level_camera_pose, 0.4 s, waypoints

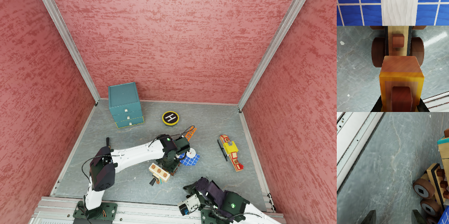R 96 810 163, -57 76 31, -36 -57 74, 44. L 2 792 277, 1 100 -1, 83 -1 -56, 31. Camera 896, 1 77 64, 100 -1 0
R524702291443576531464443574044 L500698319501600499583499444031

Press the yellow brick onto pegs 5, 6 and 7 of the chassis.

L503699323500600499583499444000
